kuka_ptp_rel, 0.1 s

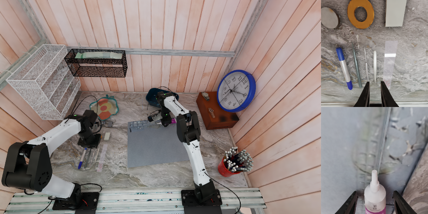R joints 20 145 127 -73 1 -84, 454 -139 16, -2 -1 -100, 97 24 -2, 56. L joints -7 89 59 -61 0 -7, 251 271 75, -2 1 -100, -1 -100 -1, 17. Camera -105 -59 853, 64 -5 -77, -3 -100 4

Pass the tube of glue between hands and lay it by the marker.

R: PTP_REL {A1 0.17, A2 0.04, A3 0.06, A4 -0.14, A5 0.04, A6 0.00}
R: GRIP(20.2)
L: GRIP(58.1)
